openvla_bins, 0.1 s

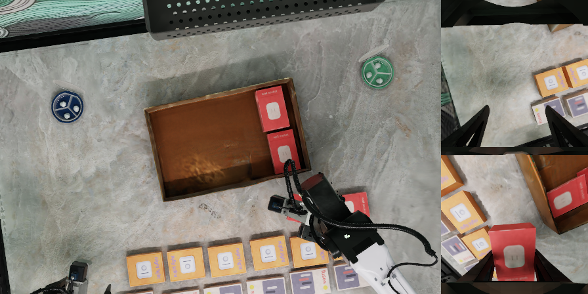R 192 137 1169, -15 -4 99, 27 -96 0, 58. L -279 291 1145, 9 -42 90, 98 17 -2, 90. Camera 1273, 0 -4 -100

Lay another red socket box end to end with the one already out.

128 129 132 128 128 122 125 128 128 128 128 128 128 249
